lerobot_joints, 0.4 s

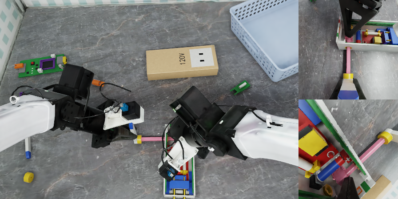R joints 50 101 55 -15 -3 -99, 251 4 38, 26 39 -88, 44 76 47, 0. L joints -15 90 43 -27 42 67, 249 123 67, 4 -70 -72, -100 -6 1, 16. Camera -1 5 713, 47 11 -88, 6 -99 -9
{"right_j1.pos": 50.1, "right_j2.pos": 101.5, "right_j3.pos": 54.9, "right_j4.pos": -15.3, "right_j5.pos": -3.4, "right_j6.pos": -99.0, "right_grip.pos": 0, "left_j1.pos": -15.4, "left_j2.pos": 90.1, "left_j3.pos": 43.1, "left_j4.pos": -27.0, "left_j5.pos": 41.6, "left_j6.pos": 66.7, "left_grip.pos": 18}

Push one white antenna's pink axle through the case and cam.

{"right_j1.pos": 50.4, "right_j2.pos": 101.8, "right_j3.pos": 55.7, "right_j4.pos": -15.5, "right_j5.pos": -4.4, "right_j6.pos": -99.2, "right_grip.pos": 0, "left_j1.pos": -16.5, "left_j2.pos": 94.5, "left_j3.pos": 44.3, "left_j4.pos": -23.3, "left_j5.pos": 45.7, "left_j6.pos": 67.6, "left_grip.pos": 10}
